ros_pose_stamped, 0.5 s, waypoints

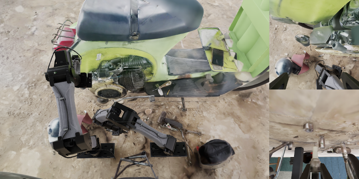R 140 43 82, -11 -66 -74, 99 -17 1, 18. L 277 258 491, 47 1 -88, 3 -100 0, 92. Camera -155 8 1142, 51 -2 -86, -2 -100 2
right_pose: {position: {x: 0.1397, y: 0.0430, z: 0.0823}, orientation: {x: 0.715, y: 0.600, z: -0.272, w: 0.236}}
right_gripper: {position: 0.0184}
left_pose: {position: {x: 0.2771, y: 0.2584, z: 0.4909}, orientation: {x: -0.971, y: -0.015, z: -0.240, w: 0.004}}
left_gripper: {position: 0.0920}

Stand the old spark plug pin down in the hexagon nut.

right_pose: {position: {x: 0.1297, y: 0.0484, z: 0.0923}, orientation: {x: 0.737, y: 0.584, z: -0.267, w: 0.212}}
right_gripper: {position: 0.0000}
left_pose: {position: {x: 0.2771, y: 0.2583, z: 0.4910}, orientation: {x: -0.970, y: -0.015, z: -0.241, w: 0.004}}
